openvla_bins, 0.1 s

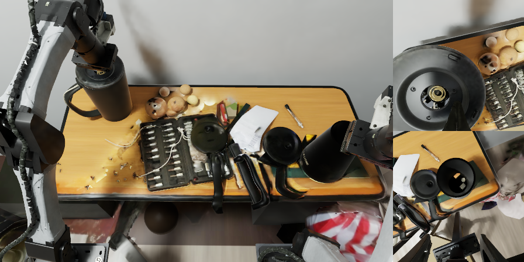R 344 36 609, 15 14 98, 92 34 -19, 59. L -246 -172 798, 7 21 97, 98 18 -11, 0. Camera 826, 0 -49 -87

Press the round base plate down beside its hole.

128 128 128 128 128 128 164 128 131 132 129 129 128 0
